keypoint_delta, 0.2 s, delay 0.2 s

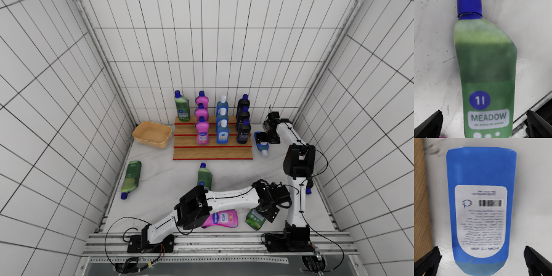R 363 834 665, -4 96 27, 100 3 1, 92. L 249 811 253, 22 96 19, 75 -5 -66, 90. Camera 889, 0 76 64, 100 1 0

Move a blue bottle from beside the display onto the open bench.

R497525512496501495505502495 L500500500503500497497500503
